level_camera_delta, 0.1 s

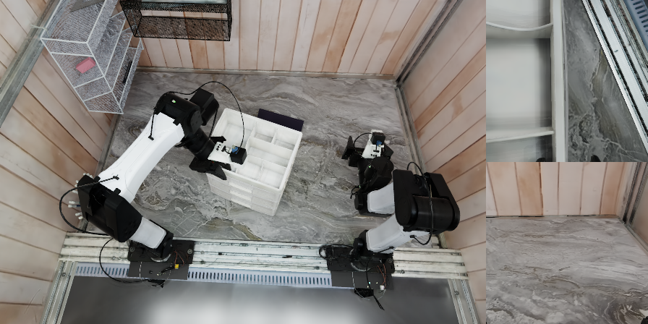R 404 828 512, 18 15 97, 98 -4 -17, 94. L -52 714 345, 49 84 -25, -40 -4 -92, 27. Camera 934, 0 88 47, 100 0 0

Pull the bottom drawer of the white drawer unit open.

L501500505503499500482
